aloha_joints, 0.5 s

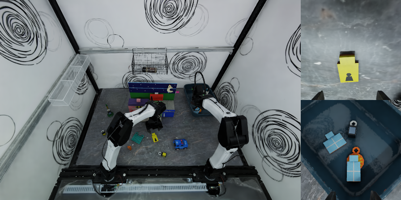R joints 7 102 79 -36 27 38, 444 -324 157, 50 -41 -76, -62 -78 0, 40. L joints -43 120 96 -69 8 -59, 265 25 71, -15 -6 -99, 28 -96 2, 59. Camera -128 55 890, 64 0 -77, -1 -100 0
[-0.744, 2.097, 1.670, -1.212, 0.142, -1.028, 0.66, 0.114, 1.786, 1.384, -0.634, 0.476, 0.666, 0.44]

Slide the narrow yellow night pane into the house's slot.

[-0.742, 2.107, 1.665, -1.218, 0.142, -1.029, 0.67, 0.114, 1.786, 1.384, -0.634, 0.476, 0.666, 0.45]
